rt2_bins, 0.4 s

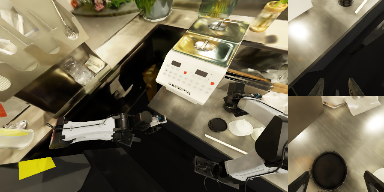R 407 -413 61, 27 -59 -76, -89 -45 4, 93. L 141 49 128, 30 -62 -73, -90 -44 0, 42. Camera 34 15 729, 40 27 -88, 30 -94 -15

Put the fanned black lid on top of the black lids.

0 130 131 116 129 128 129 0 128 128 128 128 128 128 141
